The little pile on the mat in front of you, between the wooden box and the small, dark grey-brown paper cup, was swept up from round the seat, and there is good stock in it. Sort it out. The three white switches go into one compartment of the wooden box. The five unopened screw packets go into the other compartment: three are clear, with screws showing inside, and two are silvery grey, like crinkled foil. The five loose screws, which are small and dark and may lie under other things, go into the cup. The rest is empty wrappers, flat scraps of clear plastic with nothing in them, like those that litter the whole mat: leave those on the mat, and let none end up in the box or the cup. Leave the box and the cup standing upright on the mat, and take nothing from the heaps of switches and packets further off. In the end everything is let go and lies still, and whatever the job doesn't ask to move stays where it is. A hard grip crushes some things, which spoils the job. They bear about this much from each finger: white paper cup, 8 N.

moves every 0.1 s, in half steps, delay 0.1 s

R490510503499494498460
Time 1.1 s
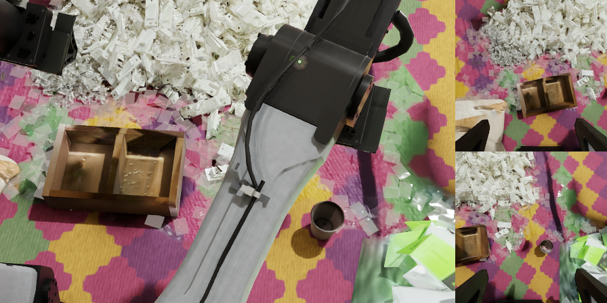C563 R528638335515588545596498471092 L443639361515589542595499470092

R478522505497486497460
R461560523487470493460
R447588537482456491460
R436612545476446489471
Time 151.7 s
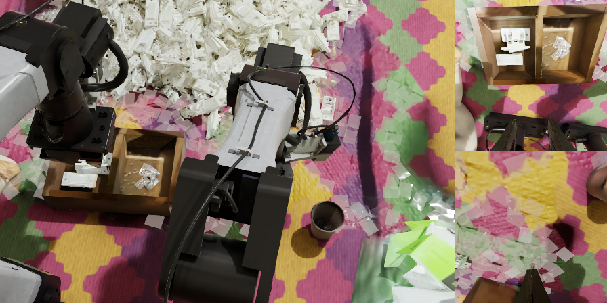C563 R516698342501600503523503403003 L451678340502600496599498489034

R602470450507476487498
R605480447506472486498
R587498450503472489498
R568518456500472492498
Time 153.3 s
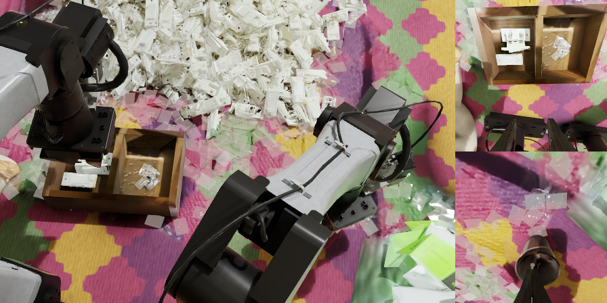C563 R542700329505600505539502408003 L451678340502600496599498489034

R503492501
R501494502
hold
hold
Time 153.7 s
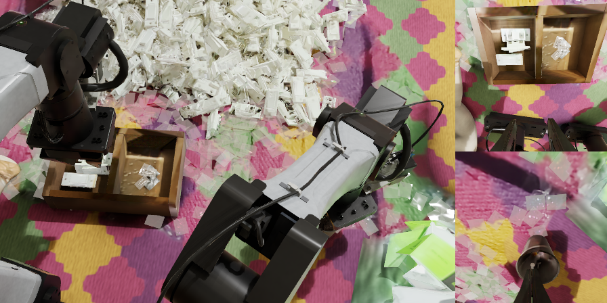C563 R542699329506600506539503408003 L451678340502600496599498489034

hold
R497512497493500504498
R495526491488498508498
R492538488485498511498
R491548486481498512498
R492544488483500512498
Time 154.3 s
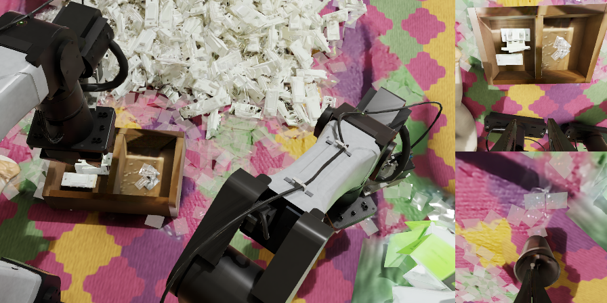C563 R541701329504600503539501408003 L451678340502600496599498489034

R492538488485500511498
R495528489488500508498
R495520491491500505498
R496514493493500504514
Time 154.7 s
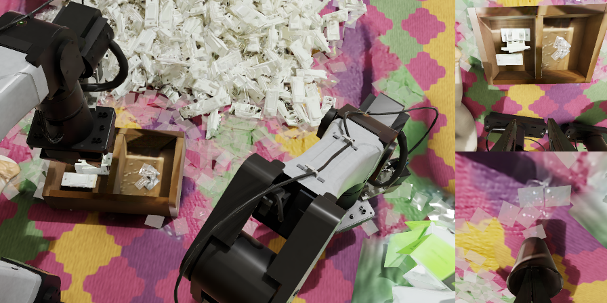C563 R541705328500600499539499408003 L451678340502600496599498489034

R496514493493500504507
R496514493493500504500
R496514493493500504500
R498512494495500504500
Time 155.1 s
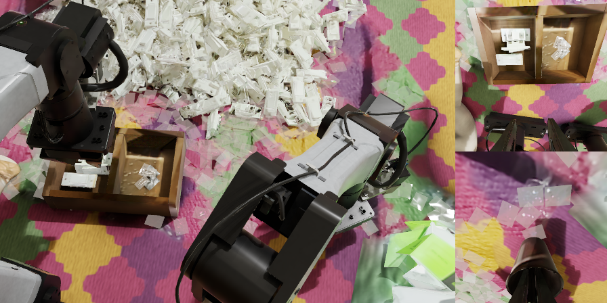C563 R541706328500600498539498408008 L451678340502600496599498489034

R499506498
hold
hold
hold
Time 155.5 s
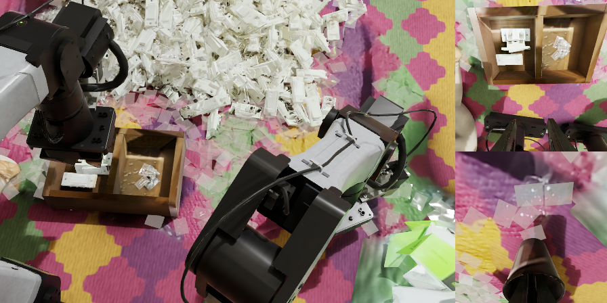C563 R540707328499600496539497408008 L451678340502600496599498489034

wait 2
R503486503503500497500
R506474506508500493500
R509458510513500488500
R513442515518500484500
R507414508517486486527
R500396500511474488527
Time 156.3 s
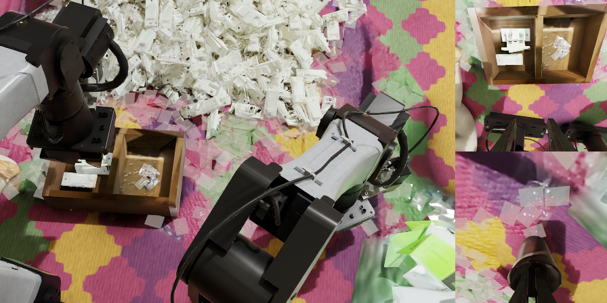C563 R540702327501600500540499408022 L451678340502600496599498489034

R481402472506454492513
R461416447505438494500
R453430435501434496500
R453442435499434498500
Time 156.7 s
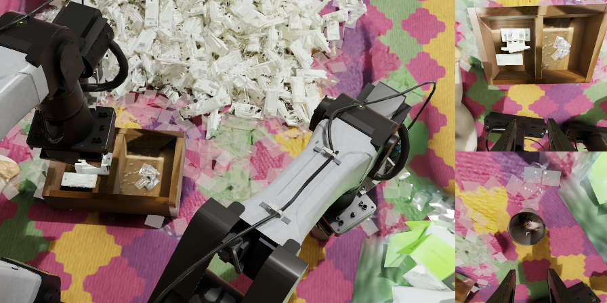C563 R535687320501600500561499421035 L451678340502600496599498489034

R464462451497446499500
R474476464499458498500
R488492481499474498500
R492502488498484501500
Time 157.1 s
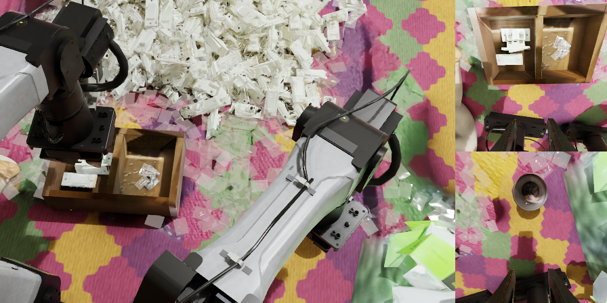C563 R530682314501600499577498437035 L451678340502600496599498489034

R496504493498492501500
R496504493
R496504493
R496504493
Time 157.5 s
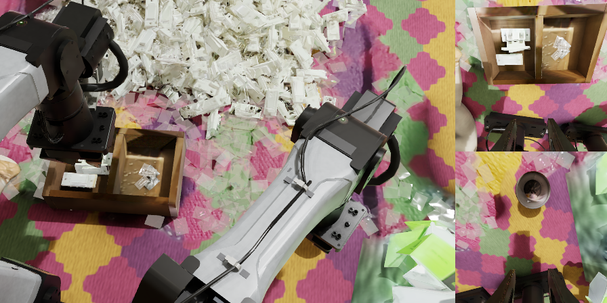C563 R530682313501600499579498439035 L451678340502600496599498489034

R496504493
R496504493
R496502495
R499500496
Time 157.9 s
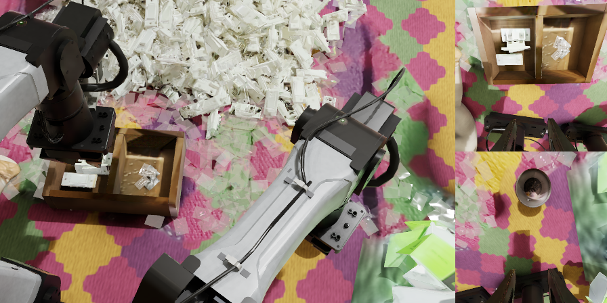C563 R530683313500600498580498439035 L451678340502600496599498489034

hold
hold
hold
hold
hold
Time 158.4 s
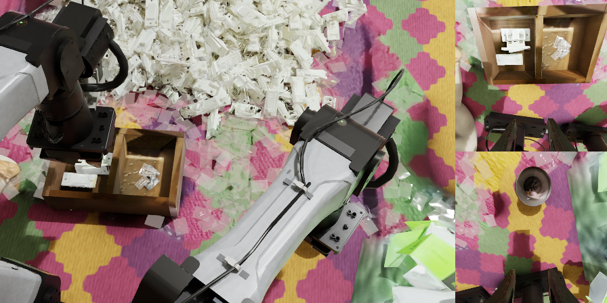C563 R529683313501600498580498440035 L451678340502600496599498489034

hold
hold
hold
hold
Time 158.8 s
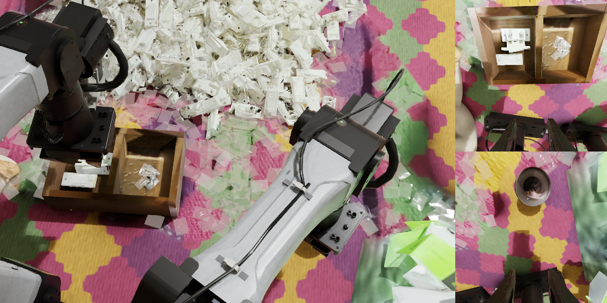C563 R530683313501600498580498440035 L451678340502600496599498489034

hold
hold
hold
hold
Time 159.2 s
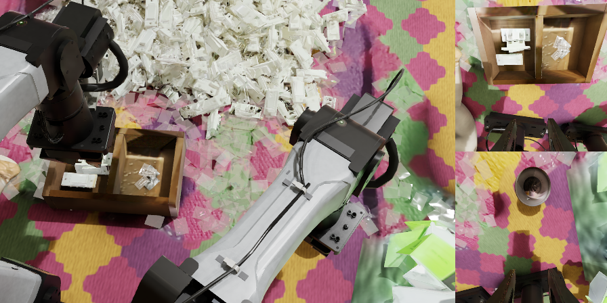C563 R530683313501600498580498440035 L451678340502600496599498489034

hold
hold
hold
hold
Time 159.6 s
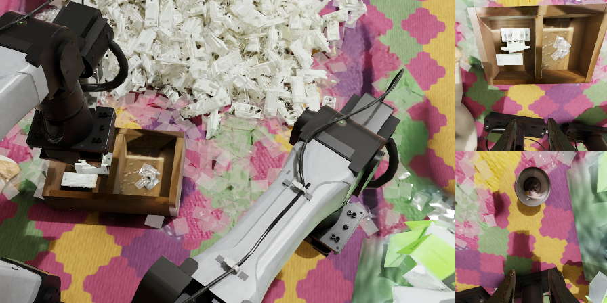C563 R530683313501600498580498440035 L451678340502600496599498489034

done
